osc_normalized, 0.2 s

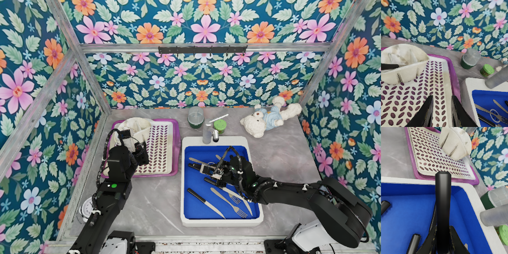R 289 -4 113, 54 72 -45, 81 -29 51, 16. L 343 262 223, 93 -16 -34, -7 -96 27, 24. Camera -109 70 892, 63 0 -78, -1 -100 -1

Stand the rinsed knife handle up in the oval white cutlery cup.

[0.025, 0.014, 0.016, 0.012, -0.093, 0.095, 1.00, -0.092, -0.133, -0.013, -0.039, -0.033, -0.106, 0.03]
